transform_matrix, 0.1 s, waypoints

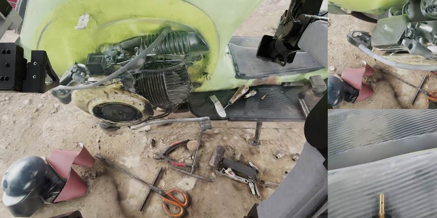R 526 -363 341, 59 -23 -78, -35 -94 2, 6. L 268 257 506, 45 0 -89, 1 -100 0, 92. Camera 55 0 755, 52 0 -86, 0 -100 0
right matrix: 0.732 -0.347 0.586 0.526 -0.260 -0.938 -0.230 -0.363 0.629 0.016 -0.777 0.341; gripper: 0.006
left matrix: 0.892 0.011 0.452 0.268 0.011 -1.000 0.002 0.257 0.452 0.003 -0.892 0.506; gripper: 0.092

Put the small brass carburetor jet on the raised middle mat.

right matrix: 0.712 -0.339 0.615 0.537 -0.252 -0.941 -0.227 -0.365 0.655 0.006 -0.755 0.343; gripper: 0.000
left matrix: 0.892 0.010 0.453 0.268 0.011 -1.000 0.002 0.257 0.453 0.003 -0.892 0.506
